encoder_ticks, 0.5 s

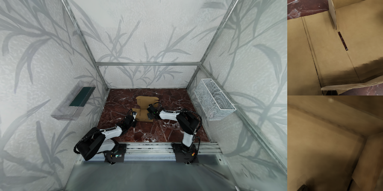R joints 46 107 60 -17 15 23, 319 -43 18, 47 12 -88, 31 -95 4, 66. L joints -36 72 16 14 -10 -8, 258 144 38, 68 -30 -67, -42 -91 -2, 0. Camera -116 47 878, 64 0 -77, 0 -100 -1
2569,3270,2729,1860,2215,2312,66,1634,2871,2232,2202,1933,1961,0

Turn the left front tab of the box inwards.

2571,3276,2722,1842,2213,2309,66,1635,2964,2295,2226,1968,1975,0
